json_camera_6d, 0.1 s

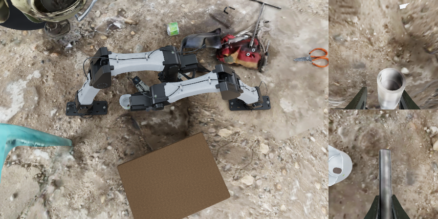R -73 -63 1002, -22 -21 95, 76 -65 3, 18. L 29 -103 989, 2 33 94, 62 74 -27, 45. Camera 1026, -1 -26 -96
{"right": {"position": [-0.073, -0.063, 1.002], "rotation": [-0.609, -0.731, -0.308, 0.761, -0.648, 0.034], "gripper": 0.018}, "left": {"position": [0.029, -0.103, 0.989], "rotation": [0.783, -0.594, 0.187, 0.622, 0.735, -0.269], "gripper": 0.045}}

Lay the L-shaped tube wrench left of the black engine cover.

{"right": {"position": [-0.074, -0.064, 0.995], "rotation": [-0.598, -0.736, -0.316, 0.765, -0.642, 0.048], "gripper": 0.000}, "left": {"position": [0.035, -0.101, 0.987], "rotation": [0.783, -0.595, 0.180, 0.621, 0.736, -0.271], "gripper": 0.000}}
